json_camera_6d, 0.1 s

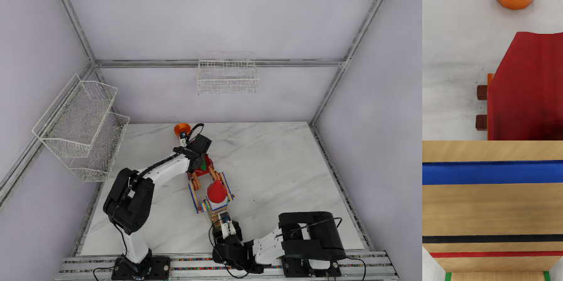R 41 345 842, -34 -31 89, 93 -28 25, 63. L -109 76 925, -27 0 96, 93 -28 25, 3. Camera 878, 0 -65 -76
{"right": {"position": [0.041, 0.345, 0.842], "rotation": [-0.169, -0.910, -0.379, 0.927, -0.277, 0.253], "gripper": 0.063}, "left": {"position": [-0.109, 0.076, 0.925], "rotation": [-0.272, -0.959, -0.075, 0.925, -0.282, 0.254], "gripper": 0.003}}

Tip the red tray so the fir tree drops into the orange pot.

{"right": {"position": [0.056, 0.357, 0.829], "rotation": [-0.173, -0.914, -0.366, 0.927, -0.277, 0.254], "gripper": 0.022}, "left": {"position": [-0.099, 0.092, 0.911], "rotation": [-0.287, -0.957, -0.051, 0.925, -0.291, 0.245], "gripper": 0.000}}
